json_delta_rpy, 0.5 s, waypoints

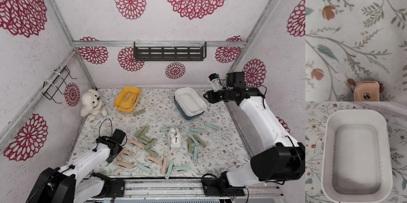R 423 -263 272, 65 25 -71, 35 -94 0, 35. L 179 304 19, 20 28 -94, 79 -62 -2, 41. Camera -58 64 792, 64 -1 -77, -1 -100 1

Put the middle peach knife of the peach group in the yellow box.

{"right": {"position": {"x": -0.1, "y": 0.9, "z": 0.2}, "rotation": {"roll": 0.2, "pitch": 0.6, "yaw": 0.2}}, "left": {"position": {"x": 6.0, "y": -3.3, "z": -1.6}, "rotation": {"roll": -0.9, "pitch": -0.6, "yaw": -1.0}}}
